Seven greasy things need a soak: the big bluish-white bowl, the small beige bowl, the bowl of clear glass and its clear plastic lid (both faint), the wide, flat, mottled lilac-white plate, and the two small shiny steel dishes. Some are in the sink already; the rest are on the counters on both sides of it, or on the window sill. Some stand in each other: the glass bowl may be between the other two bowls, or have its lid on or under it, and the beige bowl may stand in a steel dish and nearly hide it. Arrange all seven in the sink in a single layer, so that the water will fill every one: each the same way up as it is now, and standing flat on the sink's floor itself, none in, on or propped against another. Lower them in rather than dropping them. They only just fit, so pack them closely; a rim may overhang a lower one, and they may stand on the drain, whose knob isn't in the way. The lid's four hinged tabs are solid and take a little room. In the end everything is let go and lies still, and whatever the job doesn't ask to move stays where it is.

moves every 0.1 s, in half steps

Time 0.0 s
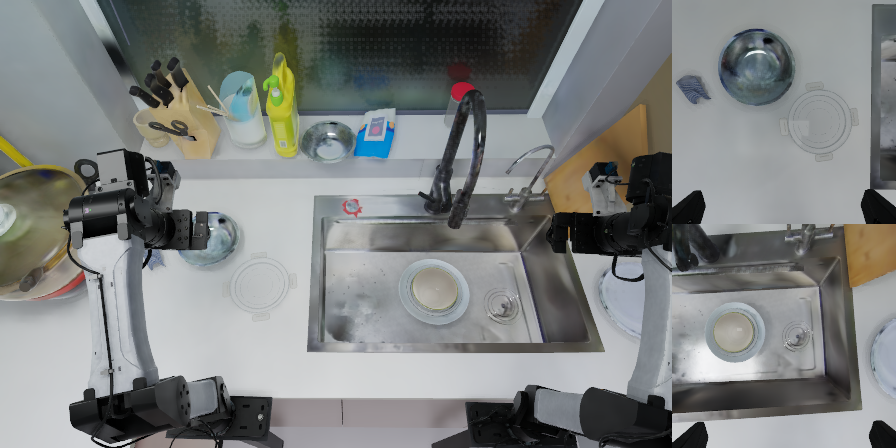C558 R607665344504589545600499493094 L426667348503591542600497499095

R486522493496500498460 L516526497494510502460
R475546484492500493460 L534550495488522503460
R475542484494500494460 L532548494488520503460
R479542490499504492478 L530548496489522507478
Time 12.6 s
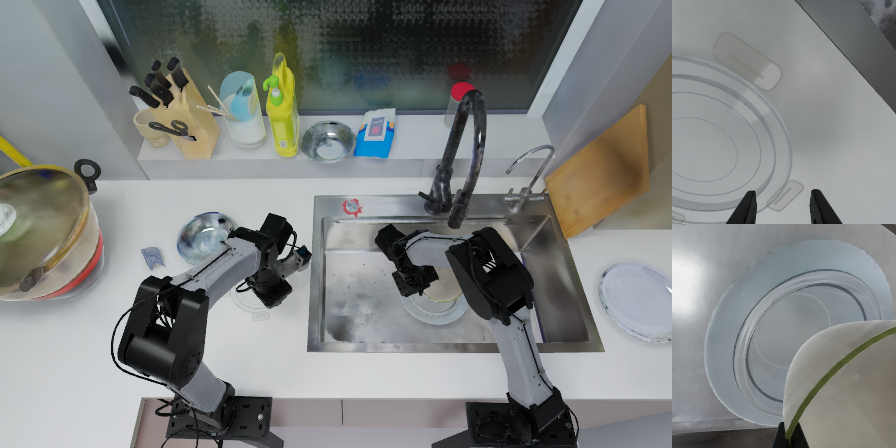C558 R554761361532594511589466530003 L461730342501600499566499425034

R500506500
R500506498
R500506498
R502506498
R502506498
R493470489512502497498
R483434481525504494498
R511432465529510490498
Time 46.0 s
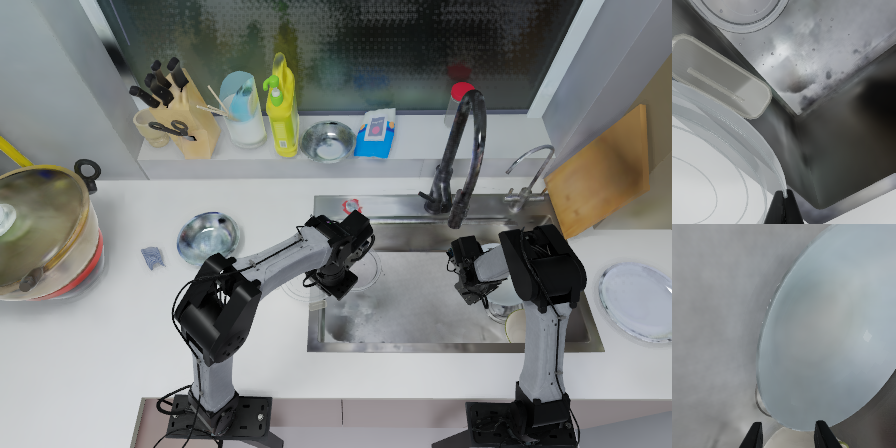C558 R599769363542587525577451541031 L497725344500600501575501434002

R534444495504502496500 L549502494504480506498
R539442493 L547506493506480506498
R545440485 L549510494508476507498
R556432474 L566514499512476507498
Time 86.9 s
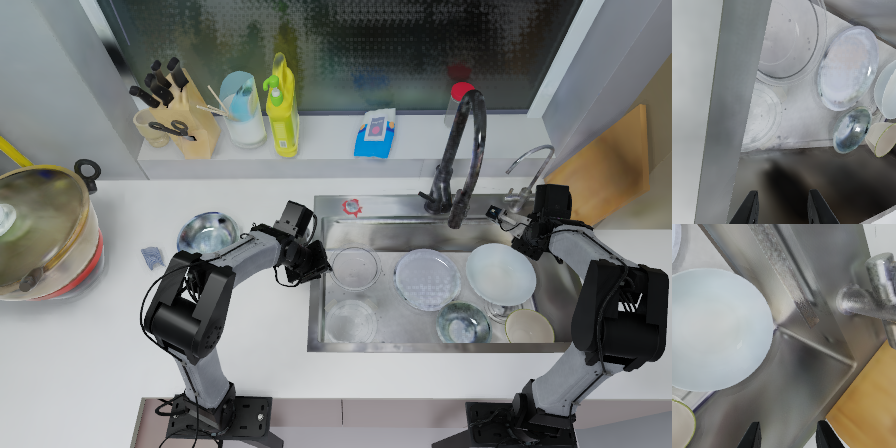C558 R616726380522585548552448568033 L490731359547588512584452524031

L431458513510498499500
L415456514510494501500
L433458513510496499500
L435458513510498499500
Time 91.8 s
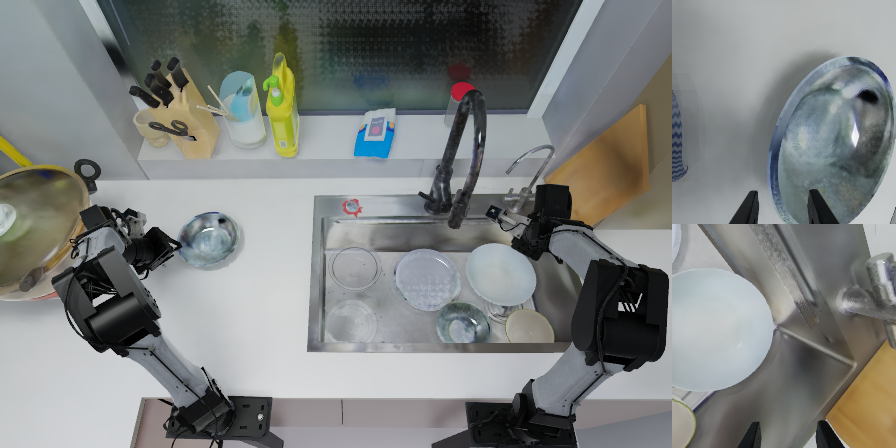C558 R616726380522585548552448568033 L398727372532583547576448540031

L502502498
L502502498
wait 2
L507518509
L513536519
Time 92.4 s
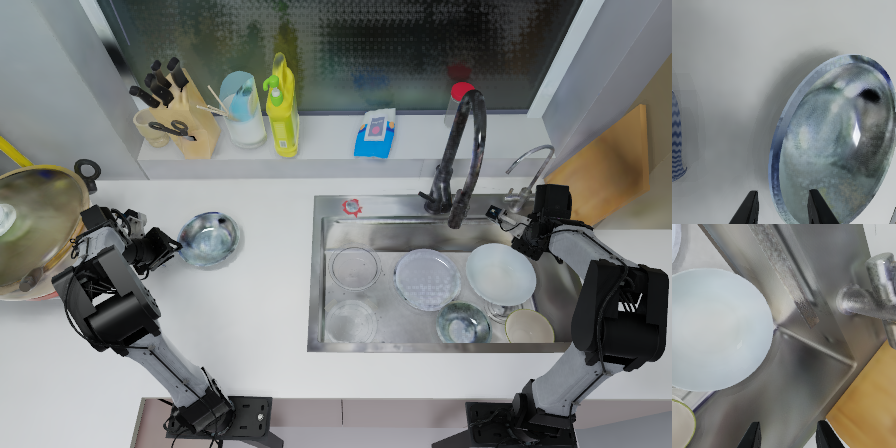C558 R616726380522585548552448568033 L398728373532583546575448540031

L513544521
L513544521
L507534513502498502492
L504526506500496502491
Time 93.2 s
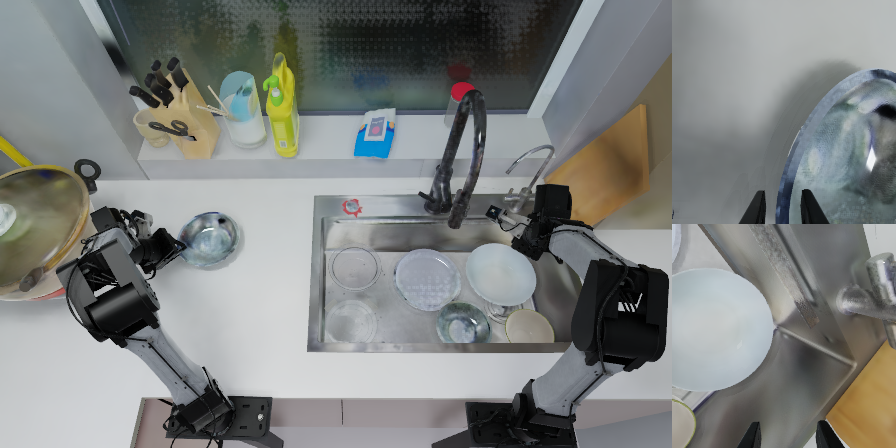C558 R616726380522585548552448568033 L398733376532582548576448539023

L508514497
L508516495
L508516495496498500476
L506512494496498500476
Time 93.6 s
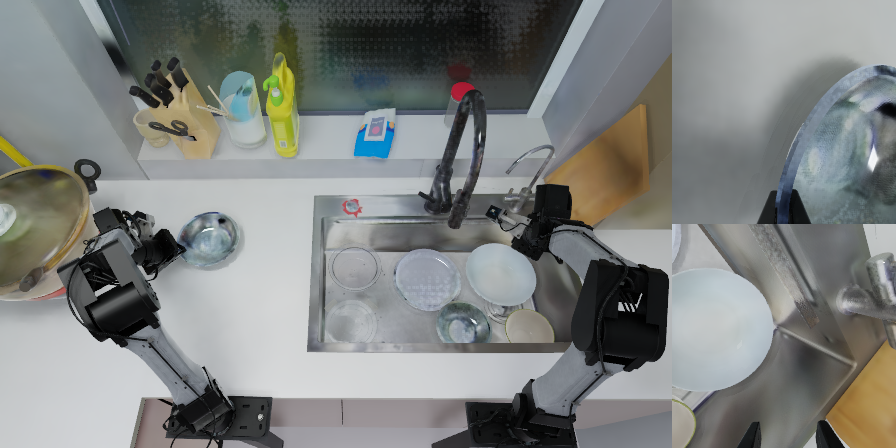C558 R616726380522585548552448568033 L399734376532582547575447540006

L502508496496498500492
L500508494
L500508494
L500508494
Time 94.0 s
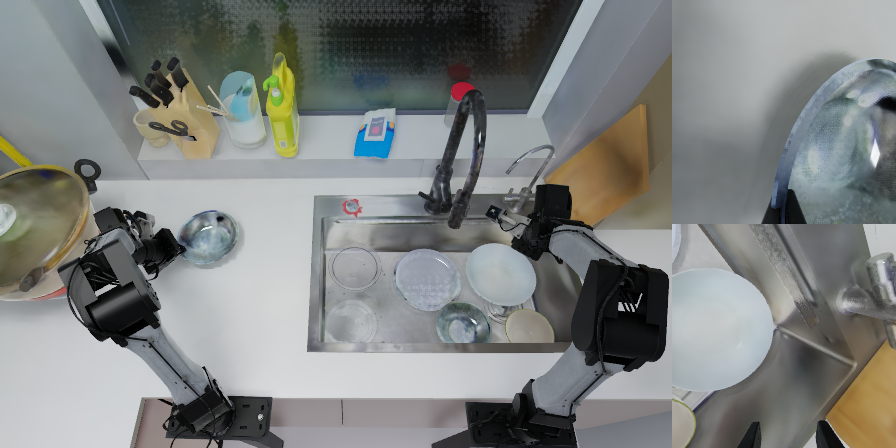C558 R616726380522585548552448568033 L400734376532582548575447540004

L500492494
L500474496
L502456496
L500438496
L500442498
L498444502
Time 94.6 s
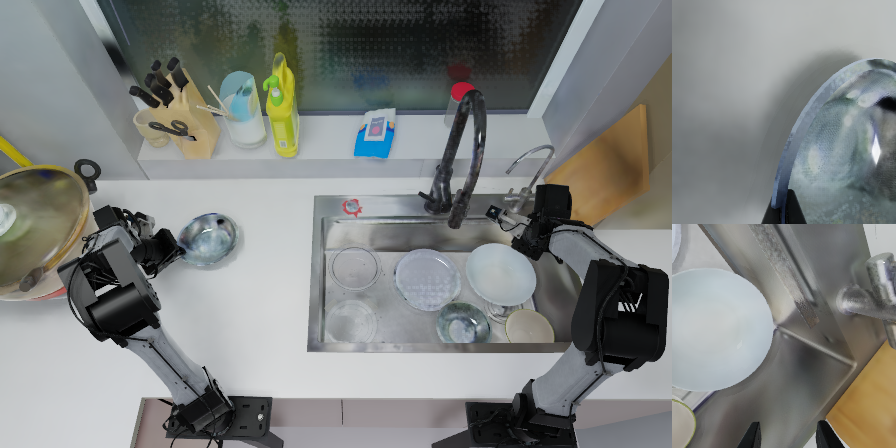C558 R616726380522585548552448568033 L400733374533584543574449544004

L497448510510502505496
L495448514512502505496
L495448516512502505496
L495448516512502505496
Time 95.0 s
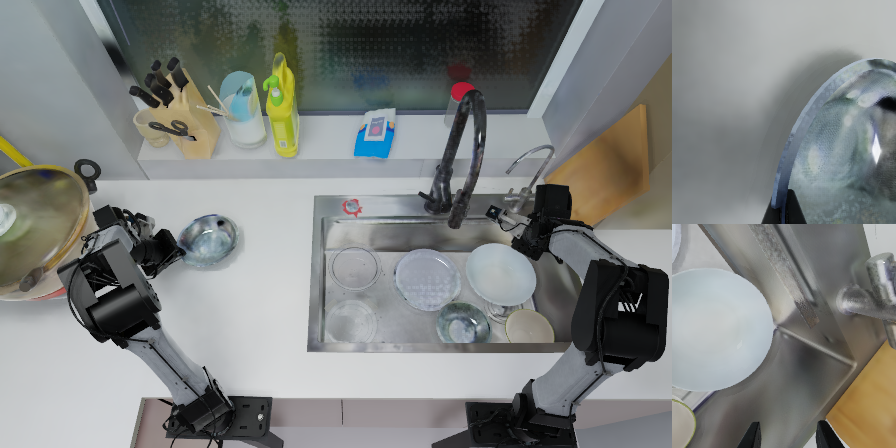C558 R616726380522585548552448568033 L401733373533585542574449544004

L493452518514502503496
L495464518512502503496
L499482510508502501496
L504496504
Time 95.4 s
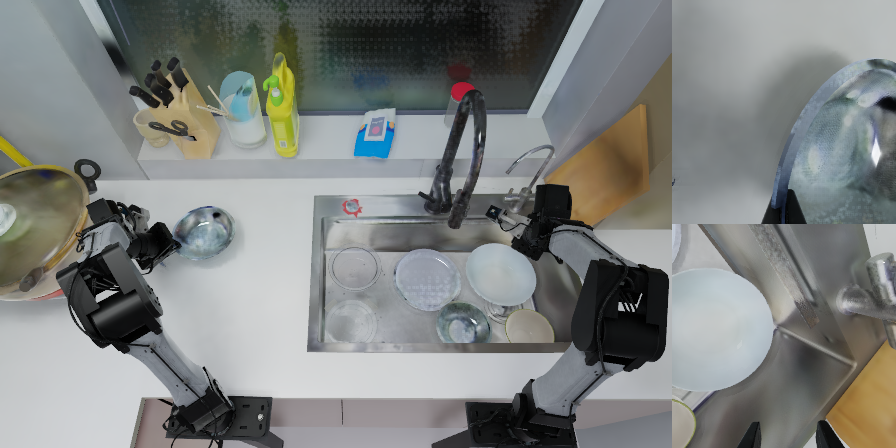C558 R616726380522585548552448568033 L399727375530584545576450542004

L504500502
L504500502
hold
hold
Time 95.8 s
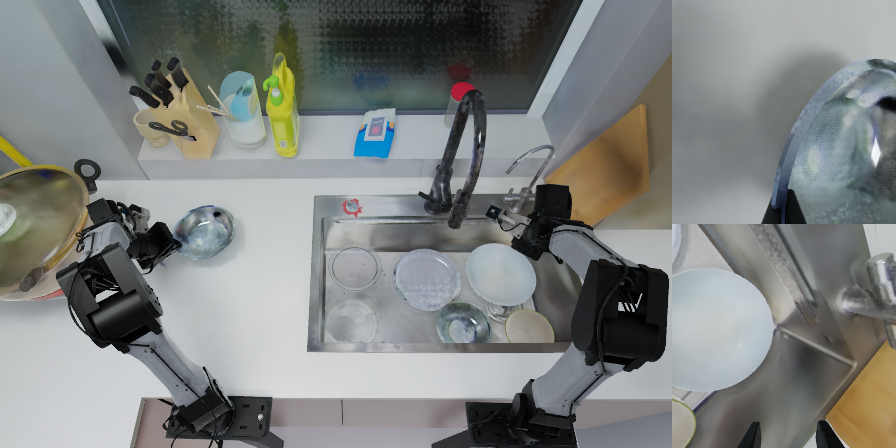C558 R616726380522585548551448568033 L400727376531583546575449541004

hold
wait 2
L526490498500506500496
L554478496498512500496
L554478496498512500496
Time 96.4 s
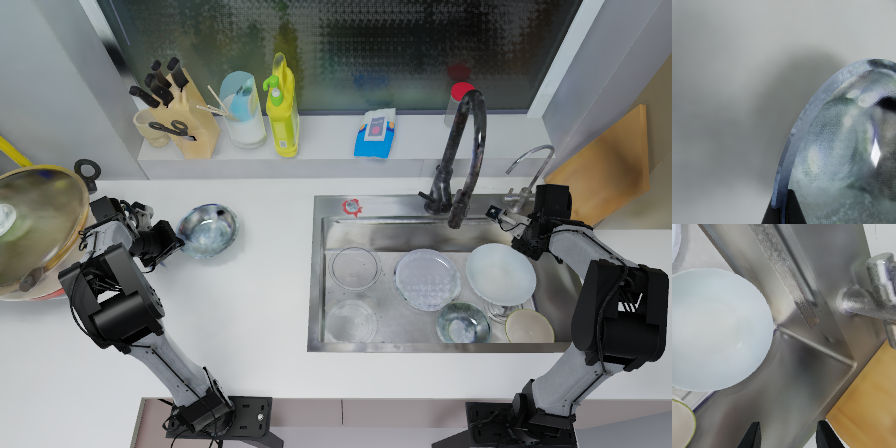C558 R616726380522585548552448568033 L403724377533582546577448538004

L571482489498514498496
L578494482496514498496
L588502476492516495496
L594500483494518498496
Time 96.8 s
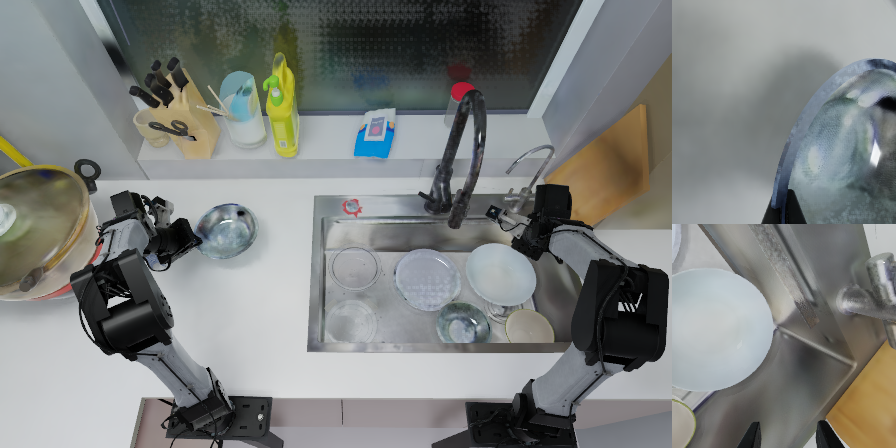C558 R616726380522585548551448568033 L416722376537582543580448529004

L593498485496518498496
L592498483494516498496
L561500486496510498496
L559502490496510498496
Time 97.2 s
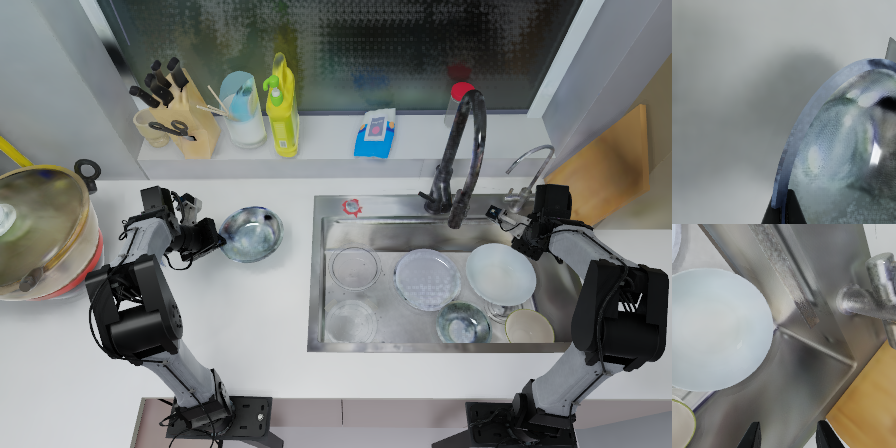C558 R616726380522585548551448568033 L430721374543582538583448519004

L567506487496512498496
L581506486496514498496
L567504489496510498496
L563506491496510498496
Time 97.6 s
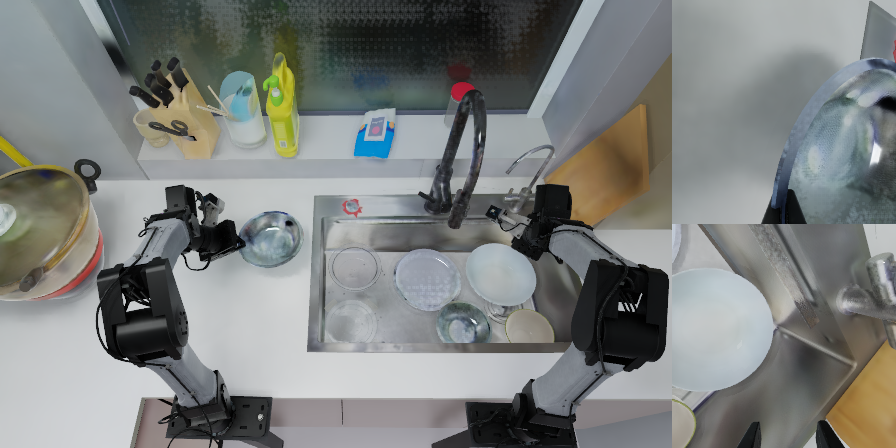C558 R616726380522585548551448568033 L441721373547582533584447511004

L565510493496510498496
L577516490496514500496
L563514491496512500496
L561514490496510500496
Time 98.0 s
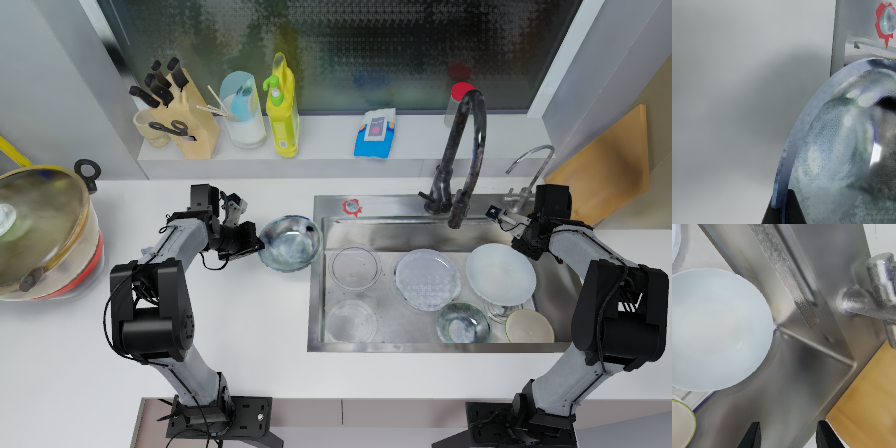C558 R616726380522585548551448568033 L454722372551581528584447502004

L561514492498510500496
L577516492496514500496
L561516492496512502496
L561522494494512502496
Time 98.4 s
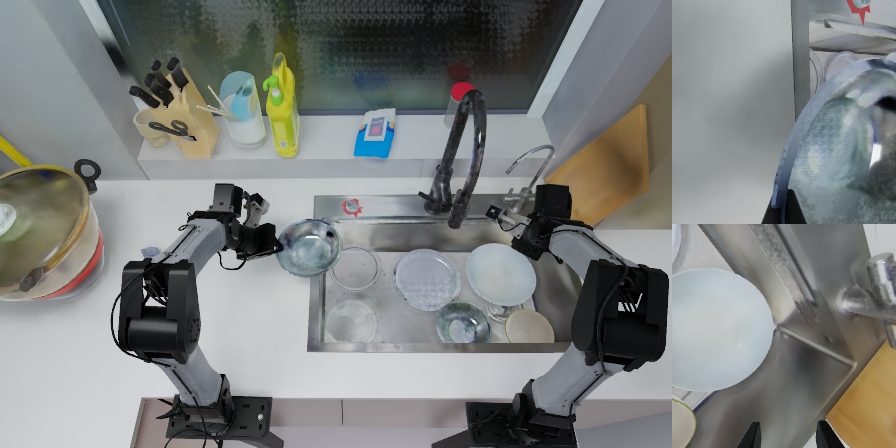C558 R616726380522585548551448568033 L465722370554581524584446493004

L560526498494510504496
L574530499494514504496
L560526502496510504496
L558528508498510506496
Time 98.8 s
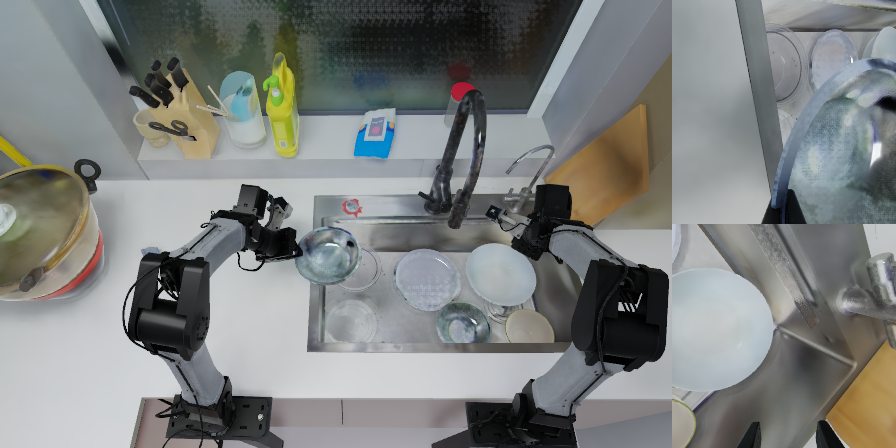C558 R616726380522585548551448568033 L477724368557581516582445485004

L557530510497510508496
L571536511497514510496
L556534508497510510496
L554538506497510510496
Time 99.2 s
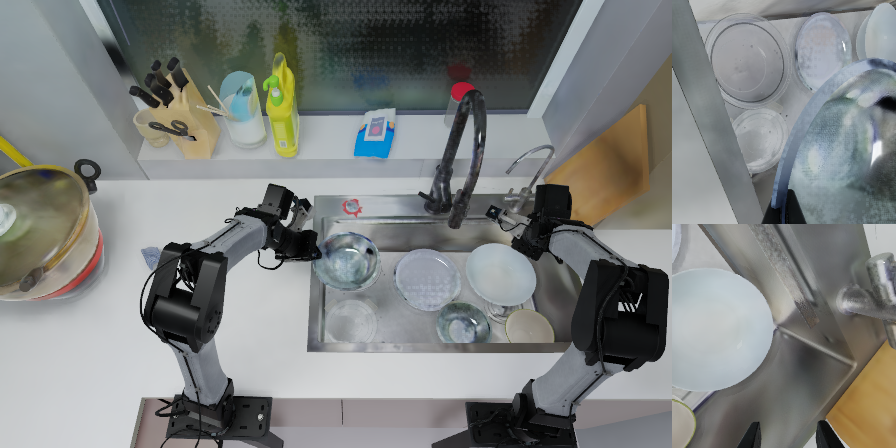C558 R616726380522585548551448568033 L487726367557581511581446477004

L554542508499510510496
L566550509499512512496
L552544508499508510496
L552548504499510510496
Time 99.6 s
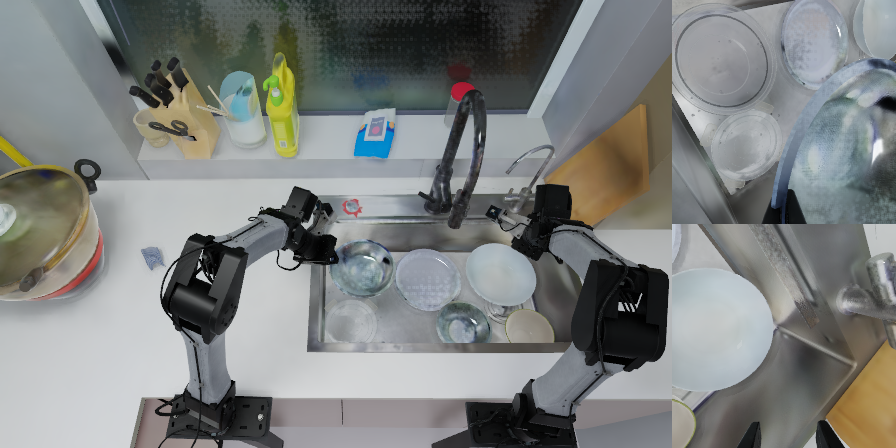C558 R616726380522585548551448568033 L498731366556583505580448469004

L550552504501510510496
L560562504503514510496
L548554504501510508496
L546558499501512508496
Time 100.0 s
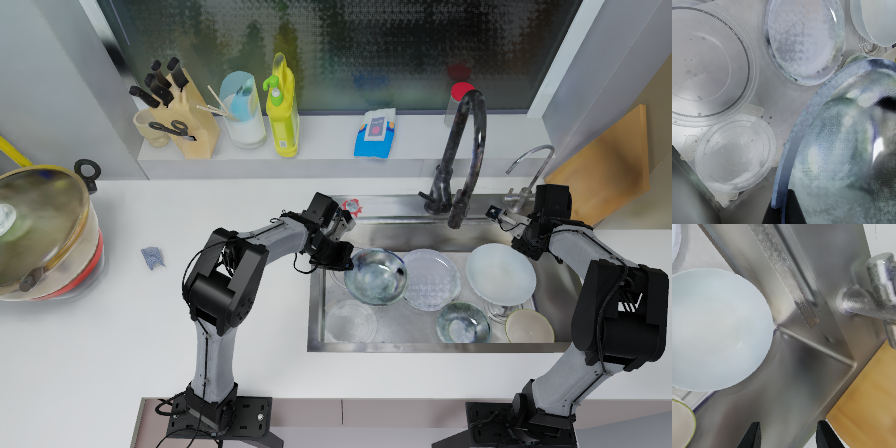C558 R616726380522585548551448568033 L508737364555583500577449462004

L546562501504514506496
L556570500506518506496
L542562497506514506496
L543566491506516504496
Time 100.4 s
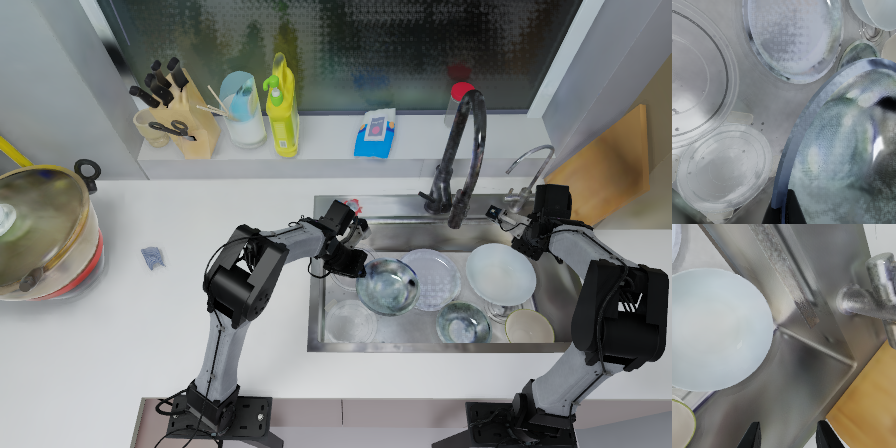C558 R616726380522585548551448568033 L516744362555584495573449455004

L542570495506516502496
L548582496506520502496
L536570497504514502496
L537572489504516500496
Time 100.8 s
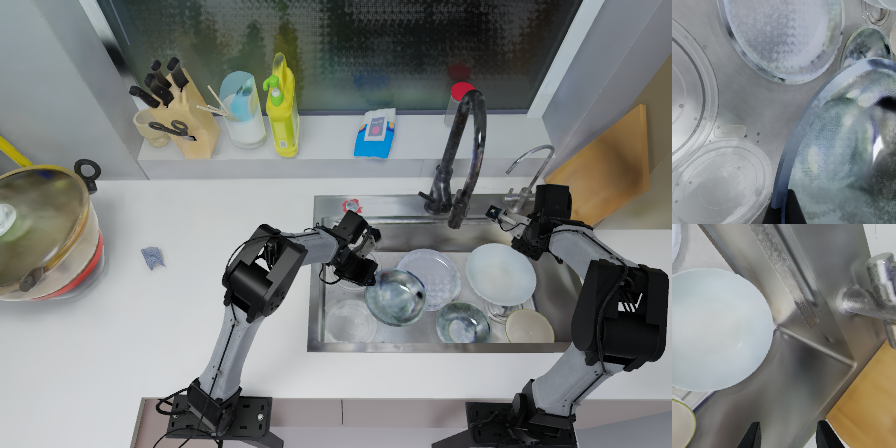C558 R616726380522585548551448568033 L522753360554584492569450448004

L537574489504516498496
L543588489504518496496
L533576488502514498496
L525580488500512500496
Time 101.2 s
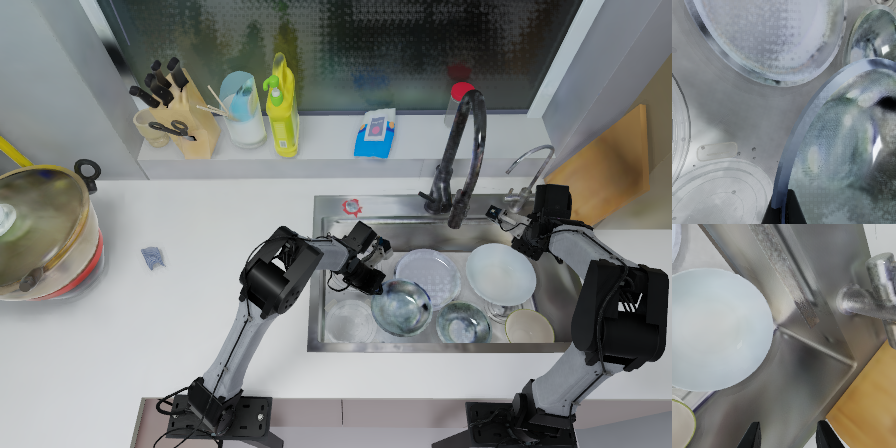C558 R616726380522585548551448568033 L527763358554583489564450442004

L523582494502510498496
L524588498502510498496
L515574493500506500496
L507566486
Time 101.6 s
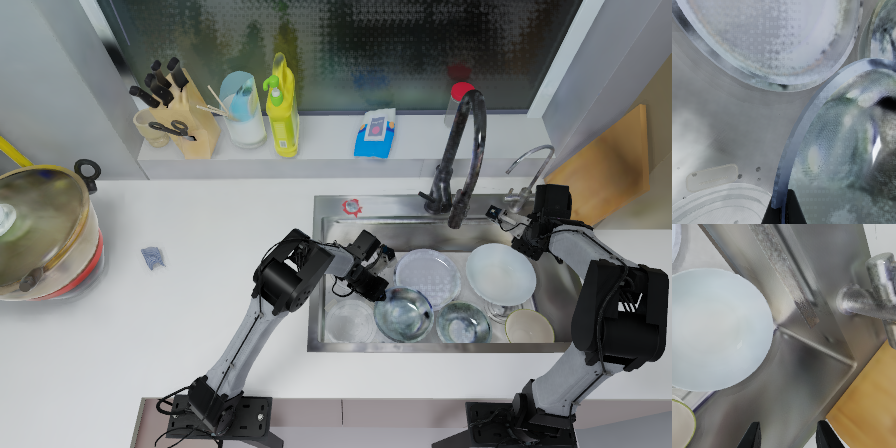C558 R616726380522585548551448568033 L530773357555583487561450439004

L503556484
L503558486
L497562480
L494560477
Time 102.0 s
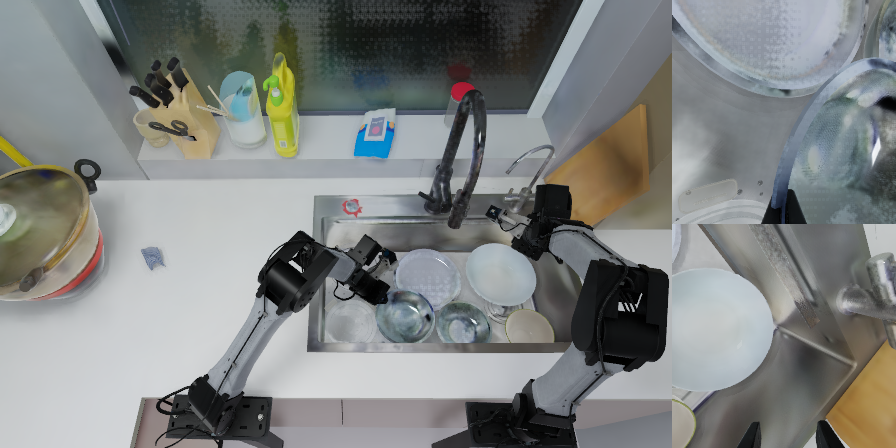C558 R616726380522585548551448568033 L531776357556582488560450437004

L491554479
L489552481496500504496
L487554481494498506496
L487556479494498506496
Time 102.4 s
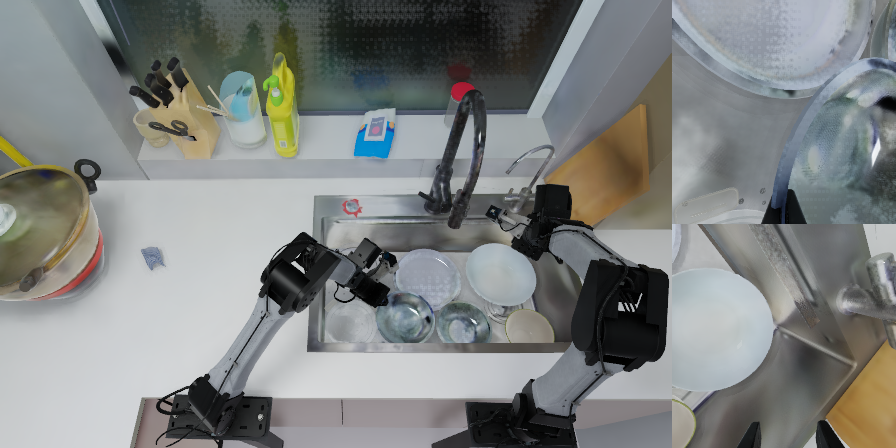C558 R616726380522585548551448568033 L532779357557582489559450436004

L487556479494498506496
L489550481494498506496
L489542483494498506496
L491536483494498506496
